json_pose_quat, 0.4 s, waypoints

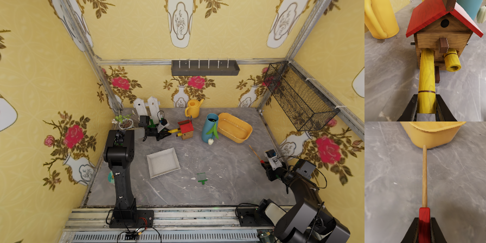R 236 -396 71, 72 15 -68, 34 -93 16, 14. L 476 151 49, 28 -85 -45, -95 -31 -1, 21. Camera -59 61 802, 64 0 -77, -1 -100 -1
{"right": {"position": [0.236, -0.396, 0.071], "rotation": [0.002, 0.896, 0.193, 0.399], "gripper": 0.014}, "left": {"position": [0.476, 0.151, 0.049], "rotation": [0.302, 0.688, -0.503, 0.427], "gripper": 0.021}}

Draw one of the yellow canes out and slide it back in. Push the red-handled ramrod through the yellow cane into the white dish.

{"right": {"position": [0.219, -0.322, 0.070], "rotation": [-0.042, 0.864, 0.323, 0.383], "gripper": 0.000}, "left": {"position": [0.461, 0.177, 0.050], "rotation": [0.295, 0.698, -0.500, 0.418], "gripper": 0.000}}
